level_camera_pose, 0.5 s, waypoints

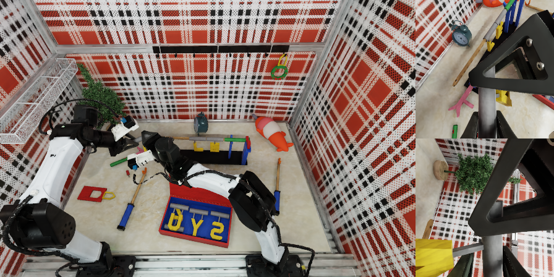R -238 600 518, -65 8 75, -15 -99 -3, 31. L -282 605 494, 60 67 44, 46 16 -87, 19. Camera 882, 0 76 65, 100 0 0
R441650379435508575485401497031 L429651374560567544546516413019

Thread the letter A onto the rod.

R443650377434508575485401497032 L428652374557568546547518414013
